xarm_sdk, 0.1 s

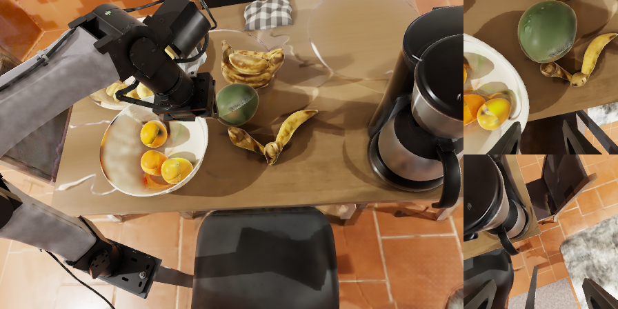R 282 -354 324, 49 0 -87, 2 -100 1, 92. L 309 172 176, 18 -13 -98, 23 -96 17, 45. Camera 45 -75 689, 35 29 -89, 33 -93 -17
right.set_servo_cartesian([281.9, -353.7, 324.2, 179.5, -29.4, 1.2])
right.set_gripper_position(850)
left.set_servo_cartesian([309.4, 172.1, 176.2, 170.4, -8.1, 14.7])
left.set_gripper_position(420)

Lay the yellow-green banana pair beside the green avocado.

finish()
